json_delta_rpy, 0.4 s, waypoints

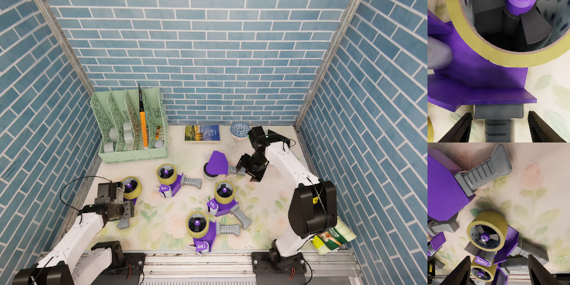R 303 -192 145, 5 27 -96, -46 -85 -26, 64. L 198 326 30, 39 6 -92, 17 -99 1, 63. Camera -124 -48 880, 64 -1 -77, -1 -100 1

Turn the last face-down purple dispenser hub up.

{"right": {"position": {"x": 24.1, "y": -2.9, "z": -5.1}, "rotation": {"roll": 4.1, "pitch": 6.1, "yaw": -13.9}, "grip": 0.71}, "left": {"position": {"x": -31.8, "y": -2.7, "z": 14.1}, "rotation": {"roll": -0.2, "pitch": 5.4, "yaw": 0.5}, "grip": 0.71}}
